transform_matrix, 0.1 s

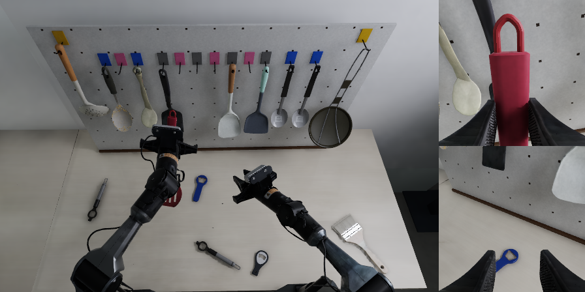R 337 -80 295, 73 54 -42, 55 -83 -10, 37. L 436 139 417, 95 0 -31, -5 -99 -16, 26. Camera -115 23 1181, 54 -3 -84, -4 -100 1
right matrix: 0.396 0.554 0.732 0.337 0.160 -0.827 0.540 -0.080 0.904 -0.097 -0.415 0.295; gripper: 0.037
left matrix: 0.305 -0.053 0.951 0.436 -0.171 -0.985 0.000 0.139 0.937 -0.163 -0.310 0.417; gripper: 0.026

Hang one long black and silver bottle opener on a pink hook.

right matrix: 0.546 0.651 0.527 0.282 0.324 -0.744 0.584 -0.052 0.773 -0.148 -0.617 0.238; gripper: 0.038
left matrix: 0.111 -0.087 0.990 0.476 -0.064 -0.995 -0.080 0.084 0.992 -0.055 -0.116 0.460; gripper: 0.000
